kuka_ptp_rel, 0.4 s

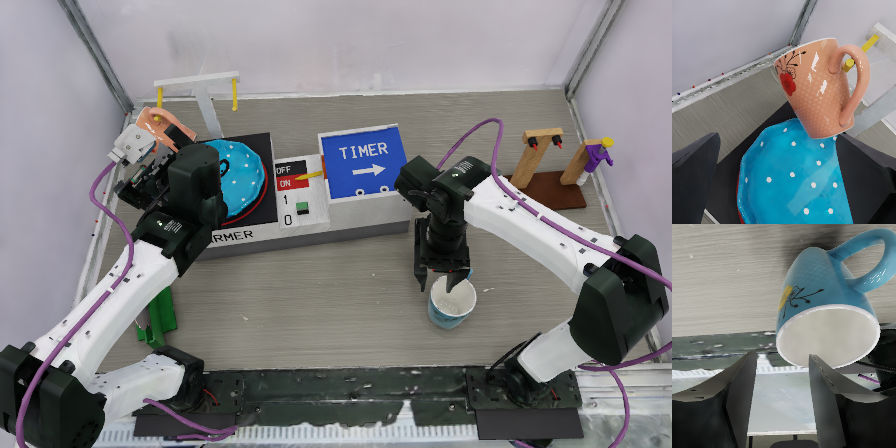R joints 38 85 71 -76 1 43, 162 -151 133, 1 -1 -100, -9 -100 1, 37. L joints -24 62 50 -8 -67 -35, 323 325 278, 71 69 -14, 69 -66 29, 87. Camera -193 7 938, 51 2 -86, -1 -100 -3

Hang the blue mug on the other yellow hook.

R: PTP_REL {A1 0.02, A2 -0.33, A3 -0.12, A4 0.39, A5 0.09, A6 0.17}
L: PTP_REL {A1 10.69, A2 -10.34, A3 2.83, A4 -13.98, A5 15.84, A6 9.29}
L: GRIP(88.0)
